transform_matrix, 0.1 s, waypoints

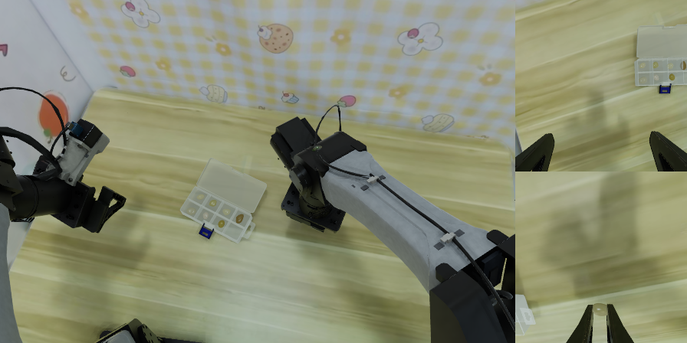R 268 -36 61, 0 0 -100, -34 -94 0, 14. L 250 329 169, 43 -19 -88, -38 -92 1, 92. Camera 61 10 723, 40 9 -91, 11 -99 -5
right matrix: 0.941 -0.339 0.003 0.268 -0.339 -0.941 -0.001 -0.036 0.003 0.000 -1.000 0.061; gripper: 0.014
left matrix: 0.818 -0.385 0.427 0.250 -0.337 -0.923 -0.186 0.329 0.466 0.008 -0.885 0.169; gripper: 0.092

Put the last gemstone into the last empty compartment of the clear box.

right matrix: 0.922 -0.387 -0.005 0.260 -0.387 -0.922 0.003 0.027 -0.006 -0.001 -1.000 0.071; gripper: 0.000
left matrix: 0.816 -0.386 0.430 0.250 -0.339 -0.922 -0.184 0.329 0.468 0.004 -0.884 0.169
